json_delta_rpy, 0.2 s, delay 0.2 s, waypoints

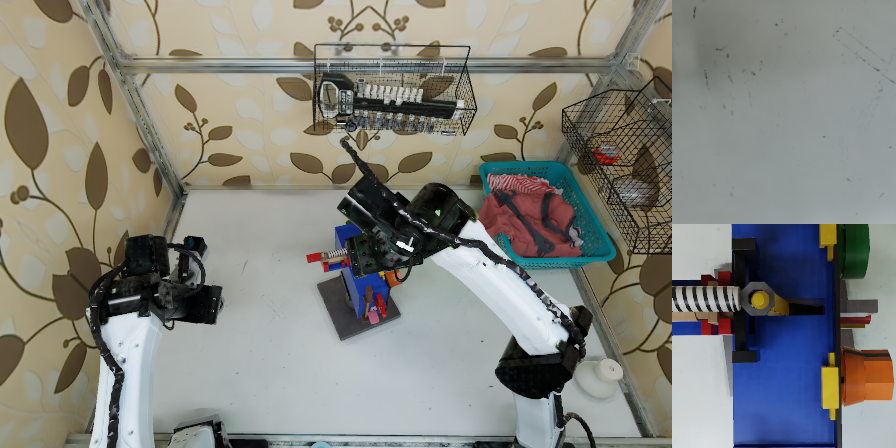R 281 -7 304, 43 13 -89, 26 -97 -2, 75. L 239 332 213, 45 -7 -89, -14 -99 0, 77. Camera -120 54 893, 63 2 -78, 1 -100 -2

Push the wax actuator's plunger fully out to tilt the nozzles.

{"right": {"position": {"x": -1.4, "y": -1.4, "z": -3.2}, "rotation": {"roll": -0.9, "pitch": 0.6, "yaw": -0.3}, "grip": 0.81}, "left": {"position": {"x": 2.0, "y": 0.0, "z": 0.0}, "rotation": {"roll": -0.2, "pitch": -0.6, "yaw": -0.2}, "grip": 0.84}}
